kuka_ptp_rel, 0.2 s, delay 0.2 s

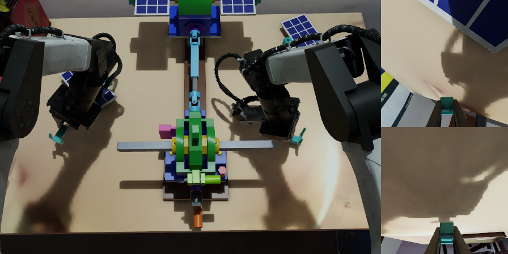R joints 20 148 92 -49 17 -45, 362 -231 33, -14 -36 -92, 93 -38 1, 15. L joints -15 148 97 -58 -26 2, 378 288 63, -18 50 -85, -40 -82 -40, 15. Camera 12 -7 856, 41 0 -91, -1 -100 -1

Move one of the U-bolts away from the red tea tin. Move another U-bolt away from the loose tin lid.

R: GRIP(0.0)
L: PTP_REL {A1 -0.76, A2 0.68, A3 -0.81, A4 0.30, A5 2.26, A6 6.14}
L: GRIP(0.0)
